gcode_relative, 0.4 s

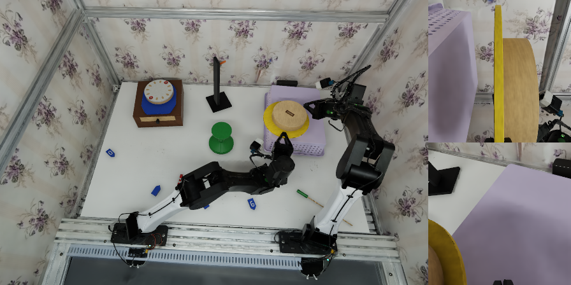R 515 -326 155, 61 58 -54, 51 -81 -30, 0. L 365 -217 153, 98 -18 0, 0 1 100, 5. Camera -140 16 950, 50 3 -86, 5 -100 -1

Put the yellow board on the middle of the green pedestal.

T2 G91 G1 X-11.8 Y62.4 Z0.8 A-1.5 B-0.6 C4.6 S0.0
